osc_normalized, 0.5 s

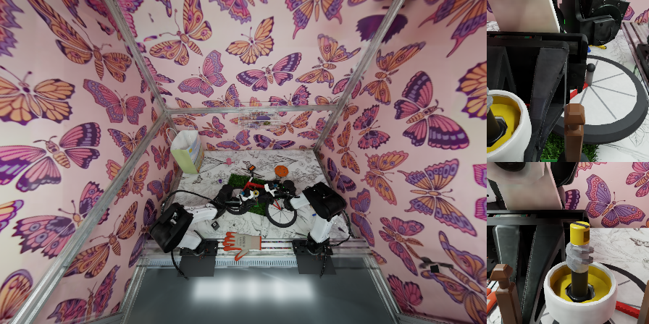R 239 -15 146, -8 100 -1, 100 8 0, 22. L 200 -2 143, 7 -96 -26, -100 -8 2, 7. Camera -116 49 883, 64 1 -77, 0 -100 -2

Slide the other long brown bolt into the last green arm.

[0.000, 0.005, -0.001, 0.000, 0.000, 0.000, 0.67, -0.001, -0.002, 0.002, 0.003, -0.003, -0.005, 0.52]
